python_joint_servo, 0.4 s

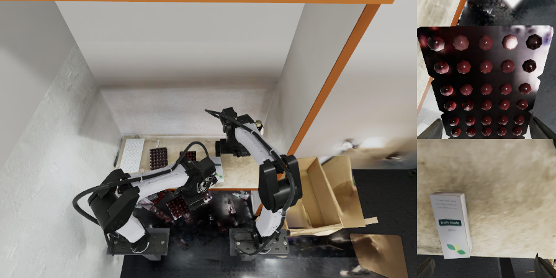R joints 19 99 80 -65 3 17, 324 -123 490, 13 0 -99, 4 -100 1, 91. L joints -50 89 55 -57 1 9, 157 44 423, -2 2 -100, -86 -51 1, 77. Camera -159 -25 1310, 57 0 -82, 1 -100 1
right.servo_j([0.339, 1.727, 1.402, -1.130, 0.056, 0.301])
right.gripper.move(0.091)
left.servo_j([-0.874, 1.555, 0.952, -1.002, 0.011, 0.162])
left.gripper.move(0.077)

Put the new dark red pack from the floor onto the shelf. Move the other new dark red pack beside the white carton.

right.servo_j([0.214, 1.632, 1.366, -1.125, 0.039, 0.129])
right.gripper.move(0.092)
left.servo_j([-0.703, 1.664, 1.096, -1.027, 0.005, -0.015])
left.gripper.move(0.066)
